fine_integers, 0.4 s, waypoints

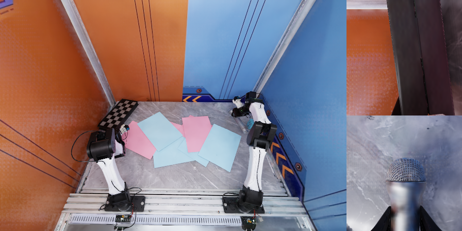R 582 -403 60, 44 15 -89, 25 -97 -4, 36. L 425 505 56, 72 66 -23, -19 -14 -97, 4. Camera -140 54 873, 65 1 -76, 1 -100 0
58155,-40289,5985,-29376,-3565,-7087,3582,42507,50453,5628,-16767,7621,-5703,412

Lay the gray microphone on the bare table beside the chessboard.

58037,-40329,10879,-29415,-3701,-8047,0,42517,50612,6023,-16701,7457,-5632,0
